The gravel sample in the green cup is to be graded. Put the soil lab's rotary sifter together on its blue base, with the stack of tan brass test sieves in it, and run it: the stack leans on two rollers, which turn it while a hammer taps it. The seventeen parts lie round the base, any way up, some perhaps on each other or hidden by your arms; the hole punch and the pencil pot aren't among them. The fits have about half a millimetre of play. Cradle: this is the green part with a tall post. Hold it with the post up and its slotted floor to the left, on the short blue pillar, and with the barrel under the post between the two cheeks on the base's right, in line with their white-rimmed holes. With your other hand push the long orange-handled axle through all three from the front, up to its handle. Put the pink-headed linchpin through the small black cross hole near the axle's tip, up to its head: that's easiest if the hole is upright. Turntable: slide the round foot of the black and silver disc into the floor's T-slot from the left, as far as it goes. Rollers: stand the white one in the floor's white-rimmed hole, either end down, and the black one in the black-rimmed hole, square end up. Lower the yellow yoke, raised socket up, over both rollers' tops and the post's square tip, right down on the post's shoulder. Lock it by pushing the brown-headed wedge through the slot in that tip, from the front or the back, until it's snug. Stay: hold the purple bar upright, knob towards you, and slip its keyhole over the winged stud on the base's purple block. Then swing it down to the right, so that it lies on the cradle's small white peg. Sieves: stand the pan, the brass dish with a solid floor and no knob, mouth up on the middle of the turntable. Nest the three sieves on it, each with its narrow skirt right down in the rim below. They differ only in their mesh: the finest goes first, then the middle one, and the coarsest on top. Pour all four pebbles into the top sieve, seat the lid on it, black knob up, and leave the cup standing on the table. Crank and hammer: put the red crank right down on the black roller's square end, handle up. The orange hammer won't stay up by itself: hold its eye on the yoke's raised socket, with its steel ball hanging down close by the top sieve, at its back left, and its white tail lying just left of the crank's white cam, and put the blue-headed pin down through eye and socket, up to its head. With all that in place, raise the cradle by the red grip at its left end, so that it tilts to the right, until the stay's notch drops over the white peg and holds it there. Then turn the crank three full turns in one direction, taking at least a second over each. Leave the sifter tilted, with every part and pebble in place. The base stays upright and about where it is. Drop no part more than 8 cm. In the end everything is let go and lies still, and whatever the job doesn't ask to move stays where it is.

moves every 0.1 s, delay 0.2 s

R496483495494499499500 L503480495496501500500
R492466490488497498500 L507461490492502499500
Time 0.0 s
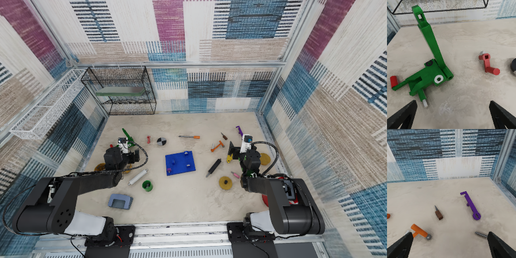C551 R562669362501524597600506498092 L407681359493548587600507504092

R490455488486497498500 L510445488490502499500
R488460488484496497500 L512444487488503499500
R488491483475496497500 L512466477480503499500
R489510479470496496500 L512483469474503499500
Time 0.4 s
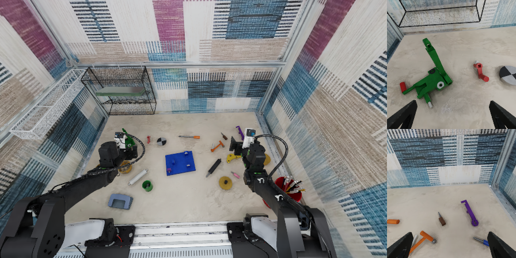C551 R560652361500524597600505499092 L409666358495549587600507502092

R492512481475497497500 L510494471477502499500
R491502480479496497500 L512488469478502498500
R490495479480496497500 L513483467477502498500
R490490482483496497500 L512479471480502498500
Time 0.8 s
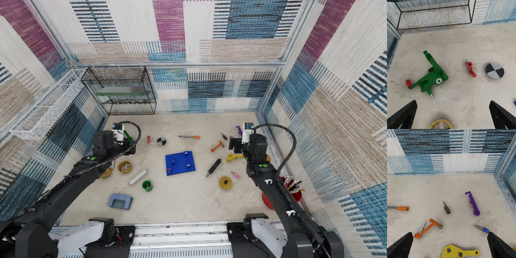C551 R557651357497547588600503502092 L413656353498565576600507497092

R488486480482496496500 L514476469479503498500
R487489477478495496500 L515482463475503498500
R491495480482496496500 L512491469478502498500
R492499480481497496500 L511490468479502498500
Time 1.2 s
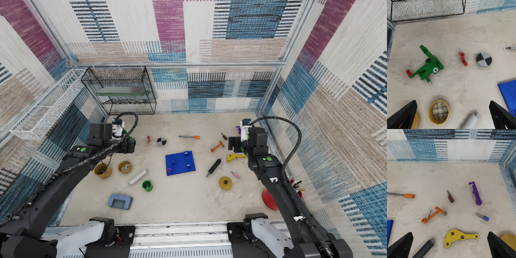C551 R554646353494559581600502506092 L417647348501574567600505493092

R493503477480497496500 L510493467478502498500
R492499480481497496500 L511488470480502498500
R492494480482497497500 L508491477486501499500
R493495479483497497500 L503499481490500499500
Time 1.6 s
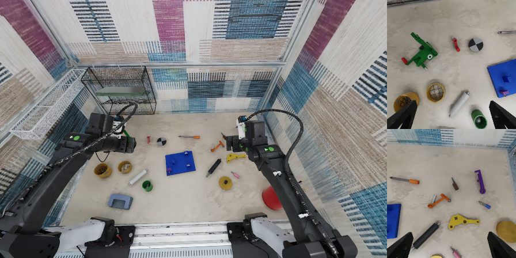C551 R550644349492573568599501510092 L421640341505585552599502488092

R493496480483497497500 L501503486492499500500
R495498483488498497500 L500501491495499499500
R496499484489499498500 L501499495497499499500
R497498485490499498500 L501497496
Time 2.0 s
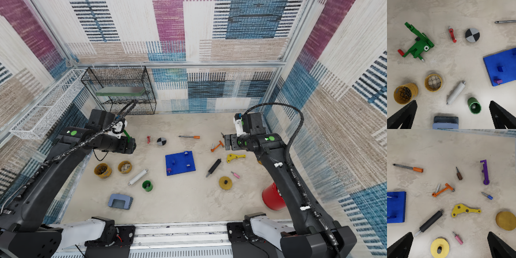C551 R547642346492581558599500514092 L422640338505589545599501488092

R496495488490499498500 L501497498
R495493489491499498500 L501498499
R495494487490499498500
R497496488492500499500
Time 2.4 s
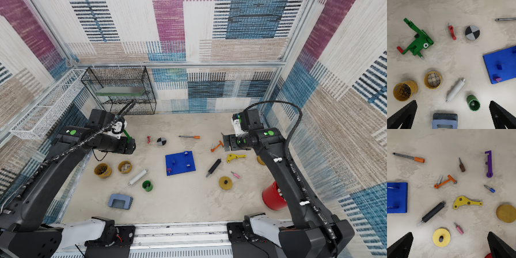C551 R546641343492587549599500516092 L422640336505590544599500489092

R500497490494500499500
R501499492496501499500
R500498495
R500497497
